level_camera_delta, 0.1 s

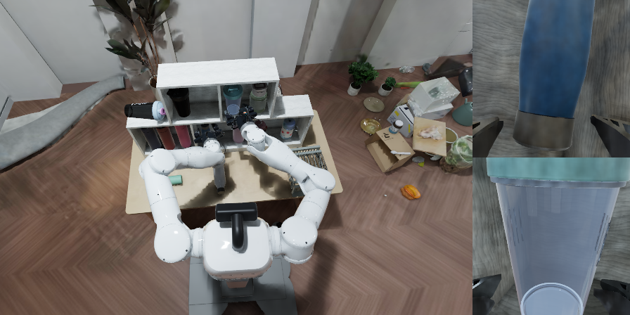R -5 997 845, -37 18 91, 93 -1 37, 78. L -167 1131 836, -27 34 90, -93 16 -34, 69. Camera 1361, 0 87 50, 100 0 0

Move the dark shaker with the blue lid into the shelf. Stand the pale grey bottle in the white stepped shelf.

R511499459505486487501 L510485462498499497501
